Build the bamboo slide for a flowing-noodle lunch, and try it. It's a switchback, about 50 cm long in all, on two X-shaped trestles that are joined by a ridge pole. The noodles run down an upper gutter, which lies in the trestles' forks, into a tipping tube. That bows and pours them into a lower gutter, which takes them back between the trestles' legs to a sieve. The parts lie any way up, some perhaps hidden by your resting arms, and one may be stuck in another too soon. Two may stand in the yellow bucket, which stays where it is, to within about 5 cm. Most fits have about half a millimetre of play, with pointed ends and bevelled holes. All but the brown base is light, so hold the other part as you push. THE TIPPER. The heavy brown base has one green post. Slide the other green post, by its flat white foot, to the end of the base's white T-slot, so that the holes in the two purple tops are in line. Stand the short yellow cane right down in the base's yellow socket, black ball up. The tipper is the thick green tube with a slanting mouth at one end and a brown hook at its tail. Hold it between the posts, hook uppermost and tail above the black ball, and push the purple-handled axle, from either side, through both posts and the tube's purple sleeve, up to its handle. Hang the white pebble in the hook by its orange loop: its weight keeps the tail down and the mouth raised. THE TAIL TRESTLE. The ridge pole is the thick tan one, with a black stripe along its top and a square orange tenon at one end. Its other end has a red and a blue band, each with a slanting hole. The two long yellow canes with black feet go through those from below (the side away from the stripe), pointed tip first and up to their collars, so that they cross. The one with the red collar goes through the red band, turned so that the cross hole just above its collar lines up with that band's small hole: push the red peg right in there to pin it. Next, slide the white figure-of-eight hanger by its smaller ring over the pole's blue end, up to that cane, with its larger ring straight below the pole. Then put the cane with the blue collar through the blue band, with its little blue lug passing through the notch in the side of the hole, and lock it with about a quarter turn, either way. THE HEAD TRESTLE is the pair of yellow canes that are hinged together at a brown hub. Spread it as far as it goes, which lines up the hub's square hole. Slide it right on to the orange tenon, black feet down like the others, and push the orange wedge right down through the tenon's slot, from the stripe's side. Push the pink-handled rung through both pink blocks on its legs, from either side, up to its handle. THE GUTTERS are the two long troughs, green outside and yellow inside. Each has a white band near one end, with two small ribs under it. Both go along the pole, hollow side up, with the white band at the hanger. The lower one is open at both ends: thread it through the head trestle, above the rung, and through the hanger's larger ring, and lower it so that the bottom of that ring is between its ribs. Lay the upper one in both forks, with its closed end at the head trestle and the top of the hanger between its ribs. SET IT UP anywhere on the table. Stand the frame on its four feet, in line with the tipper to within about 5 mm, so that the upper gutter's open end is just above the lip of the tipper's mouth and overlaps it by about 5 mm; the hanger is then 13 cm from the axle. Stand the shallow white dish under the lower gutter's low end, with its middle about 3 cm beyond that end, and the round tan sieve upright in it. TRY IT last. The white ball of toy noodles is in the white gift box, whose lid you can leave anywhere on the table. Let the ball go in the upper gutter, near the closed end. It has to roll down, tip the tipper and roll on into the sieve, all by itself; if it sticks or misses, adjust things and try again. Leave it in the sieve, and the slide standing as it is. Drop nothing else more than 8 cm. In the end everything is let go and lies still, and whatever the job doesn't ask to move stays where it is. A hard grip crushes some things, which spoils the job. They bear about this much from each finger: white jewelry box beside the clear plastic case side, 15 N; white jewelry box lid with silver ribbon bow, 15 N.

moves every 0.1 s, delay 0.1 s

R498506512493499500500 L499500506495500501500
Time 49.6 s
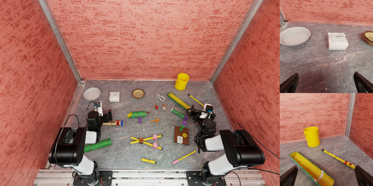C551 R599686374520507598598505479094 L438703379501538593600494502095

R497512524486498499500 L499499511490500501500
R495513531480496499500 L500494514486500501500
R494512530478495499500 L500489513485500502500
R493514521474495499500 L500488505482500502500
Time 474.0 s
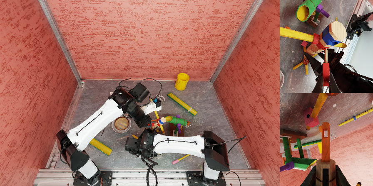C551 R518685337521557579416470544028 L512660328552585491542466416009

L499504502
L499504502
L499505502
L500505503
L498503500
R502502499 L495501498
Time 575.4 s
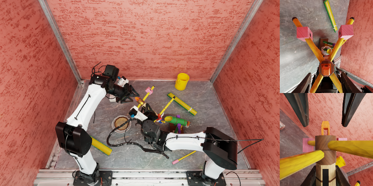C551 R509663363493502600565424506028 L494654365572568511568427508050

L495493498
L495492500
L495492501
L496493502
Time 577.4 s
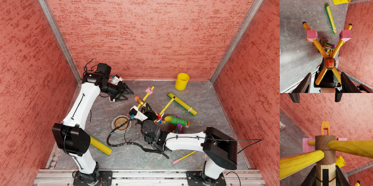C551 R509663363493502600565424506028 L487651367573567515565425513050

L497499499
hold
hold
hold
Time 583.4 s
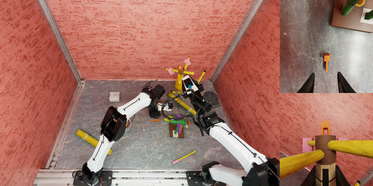C551 R560625382477484596584447512028 L527703368528596506509503400039

L501517499499502503500
L501516498499502503500
L501511499
L500505499
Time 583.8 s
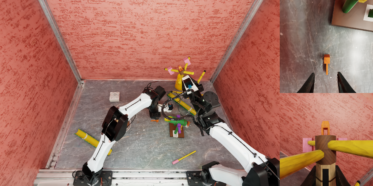C551 R560625382476484596584447512028 L528706368526596505508503400039

hold
hold
hold
L497508503
L495516506499499500500
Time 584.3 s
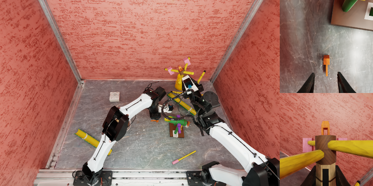C551 R560625382477485596584447512028 L528707368526596505507503400039

L495523506
L496528504499498501500
L499526502
L503521501
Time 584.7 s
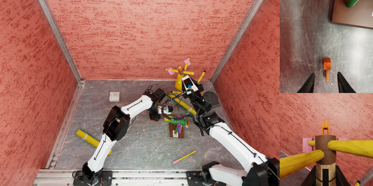C551 R560625382477485596584447512028 L528713368525597504506503400039

L505516501
L504511501
L503511498
L503511497
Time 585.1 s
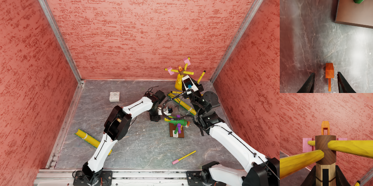C551 R560625382477485596584447512028 L529716369526596506507504400039

L503513496
L503514495
L503514495
L502511496
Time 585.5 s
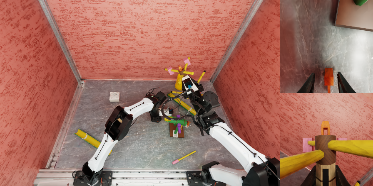C551 R560625382477485596584447512028 L530719369526596506507504400039

L500508497
L499506498
L498505498498498500480
L498505498498498501480
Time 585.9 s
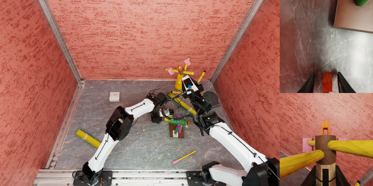C551 R560625382477485596584447512028 L531720369526596506507504400035

L498505498498498501489
L497505497
L498503498
L498502498
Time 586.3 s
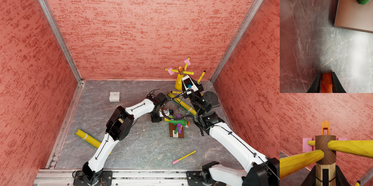C551 R560625382477485596584447512028 L531721368526597505508503400020

L500500500500500500493
L500500500500500500493
L500499500
L500499500
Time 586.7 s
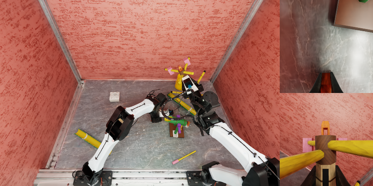C551 R560625382477485596584447512028 L531721368525597505509503400014

hold
hold
L500500500500500500486
L500500500500500500486
L500500500500500500488
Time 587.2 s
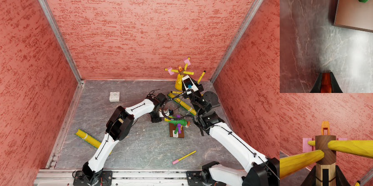C551 R560625382477485596584447512028 L531721368525597505509503400013

L499500500500500500488
L500500500500500500488
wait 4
L495493505
L489486511
L487480514
L486473518
L488463518501504496490
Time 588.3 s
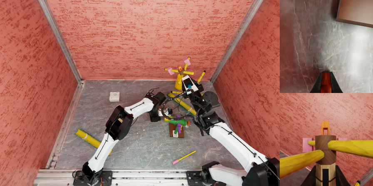C551 R560625382477485596584447512028 L528719370524597504509502400013

L489456512501508493490
L493465505500508494490
L495458500501511492490
L498446498504513488490
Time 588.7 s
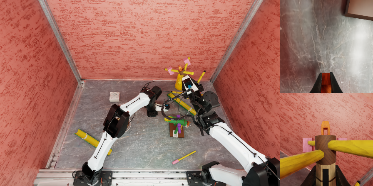C551 R560625382477485596584447512028 L524713374526596503506501400013

L500440498505513486490
L499429498507514484490
L498426496508515483490
L498428494508515483490
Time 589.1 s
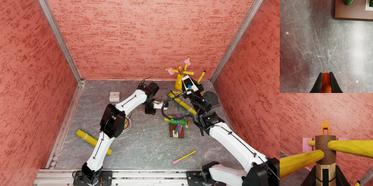C551 R560625382477485596584447512028 L523704374534594500496502400013

R493505503500497500490 L497428491509516482490
R487510507500494500490 L497428489510517482490
R486510508500493500490 L498437490509514485490
R479514509501490501490 L496439487509514485490
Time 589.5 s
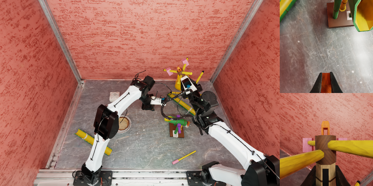C551 R558628384474487596583446515028 L521689373546589500484508402013

R473515509503486502490 L495439486509515484490
R475512507504487503490 L495443487509513485490
R472515504503485503490 L493439485510513485490
R470514501503483503490 L492437482511514484490
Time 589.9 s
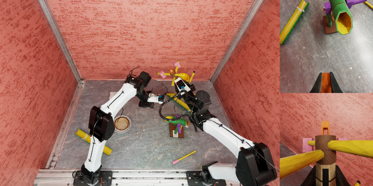C551 R551637389463490592580445526028 L520677370556583499474517405013

R468511500504483504490 L492438481511514484490
R467515497503482503490 L490436479513515483490
R467519494502481503490 L490435477513515483490
R468517492502482503490 L490439476513514484490
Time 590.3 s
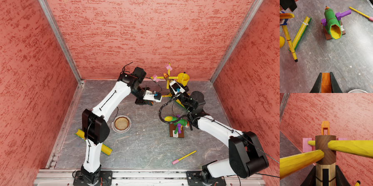C551 R544644391451490587576446536028 L518665367564577499467527410013

R464516487501481503490 L491444476512513485490
R461516482500480503490 L491448477511513486490
R465512481500482503490 L493456479510511488490
R465512478498483502490 L495465484507508490490
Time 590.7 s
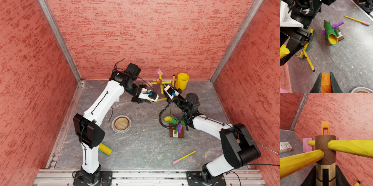C551 R534651389437491577569447550028 L515654363571570498461538416013

R465513475496483502490 L497470488506505492490
R469511477496485501490 L498474490505504493490
R469513475495485501490 L498476492505503494490
R472514476494487500490 L498476492505502494490
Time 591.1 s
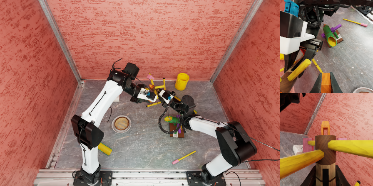C551 R523655382424494565558449563028 L515652361573568497459540418013

R475513478494488500490 L498476492504502494490
R478513480494489500490 L498478493504502495490
R482514483493491500490 L499484495503501496490
R484514484493493499490 L500493498
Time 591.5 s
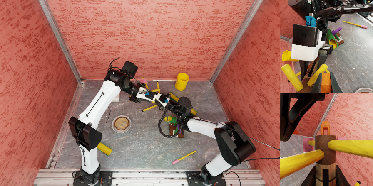C551 R517657377419495558552450569028 L514647360576565498459545420013

R488513488493495499490
R490513490494495499490 L500504502
R492512491494496499490 L500505502
R491512490494496499490 L500505502
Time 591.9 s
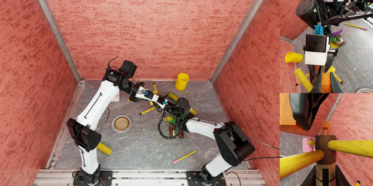C551 R514658375416496554549452573028 L514644359577564498460547421013

R490513489494495499490 L500505502
R489513489494495499490 L500505502
R490512490494496499490 L500504502
R493512492494497499490 L500502502
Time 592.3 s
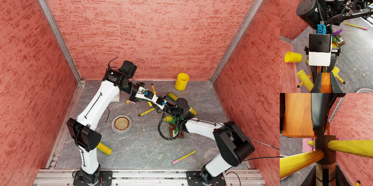C551 R512659373414497551546452575028 L514645359577564498460546421013

R495511494494498499490 L501502501
R496511495495498499490 L501502501
R497510496495498499490
R497509496495498500490
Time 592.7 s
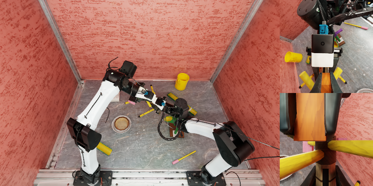C551 R511659372413498550545453576028 L514645359577564498460546421013

R497509496495499500490
R497508497496499500490
R498506498
R499503500
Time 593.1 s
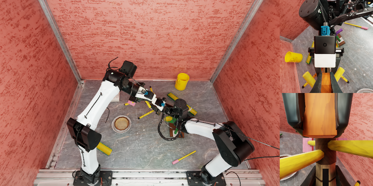C551 R510661371413500549544455578028 L514645359577564498460546421013

hold
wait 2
L500502502498501499490
L500504503497502498490
L500504502497502498490
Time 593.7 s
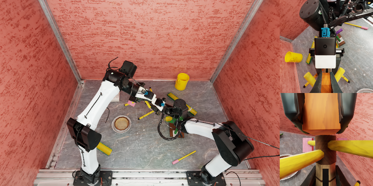C551 R510662371413500549544456579028 L514646359577564498460546421013

L500502501497502498490
L500500499498502498490
L501499498498501498490
L500499499498501498490
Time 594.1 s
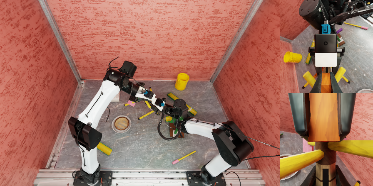C551 R510662371413500549544456579028 L514647360577564497460546421013

hold
hold
hold
hold
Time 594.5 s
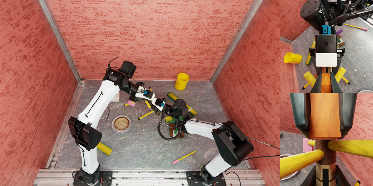C551 R510662371413500549544456579028 L514646360578562496460545420013

hold
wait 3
L499499500
L498498500
L498498500
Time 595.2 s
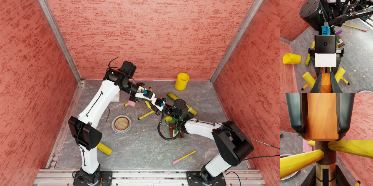C551 R510662371413501549544456579028 L514647360578562495460544420013

L499498500
L499497501
L499498501
L499498502
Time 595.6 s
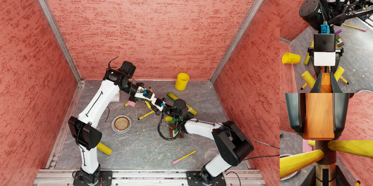C551 R510662371413501549544456579028 L514647360578563495459544420013

L498499502
L498500502
L498500502
L498500501
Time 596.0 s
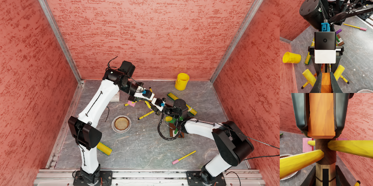C551 R510662371413501549544456579028 L513647361578562495460545420013

hold
hold
hold
hold
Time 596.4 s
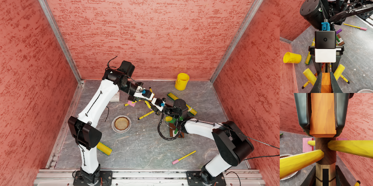C551 R510662371413501549544456579028 L513647361578562496460545420013

L498502502
L496503504
L496504504
L496505505500499501490
L496505504
L496505504
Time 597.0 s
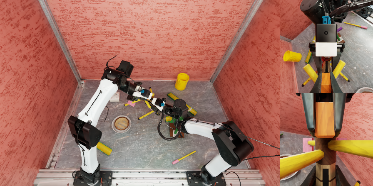C551 R510662371413500549544456578028 L511647362578562496460545420013

L495506505501500502490
L495507506
L495507505
L497504503
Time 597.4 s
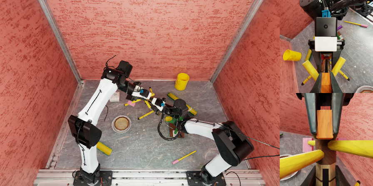C551 R510662371413500549544456578028 L510649363578563496460545420013

L498502501
L499502501
L499502501
hold
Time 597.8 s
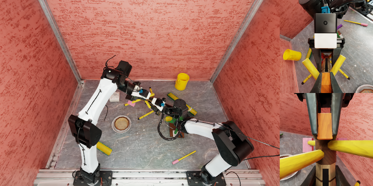C551 R510662371413500549544456578028 L510649364578563496460545420013

hold
L498501502
L496502503
L495502503
L494501504
L496500502
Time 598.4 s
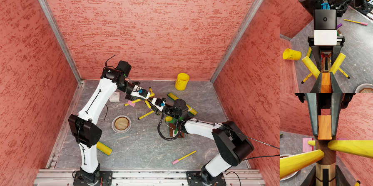C551 R510662371413500549544456578028 L509650364577563496459545420013

L497500501
L497500501
L498500501
L498500501
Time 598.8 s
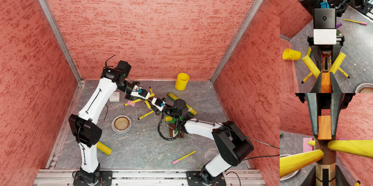C551 R510662371413500549544456578028 L508650365577563496459545421013

L497500502
L498500501
L498500501
L498500502
L498500502
L498500501
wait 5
L500500500500499500522
L502500499500500500522
L499490495501500500518
L499479488
L500468482
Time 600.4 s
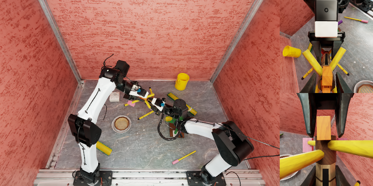C551 R510662371413500549544456579028 L506649366576565498460545420034

L499465479
L501479481497502499500
L503495485494502500500
L505505490494502501500
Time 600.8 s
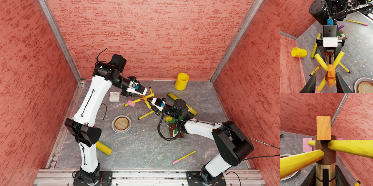C551 R510662371413500549544456579028 L504638363577563502461549422034

L506504493495503500500
L507502494497503499500
L507501495498503499500
L507500494499502498500
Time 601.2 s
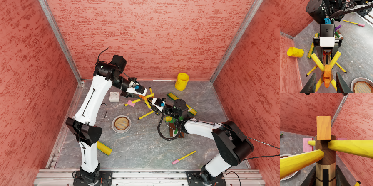C551 R510662371413500549544456579028 L504640362576565499461545420034

L506499495
L505499496
L505495496
L503495497
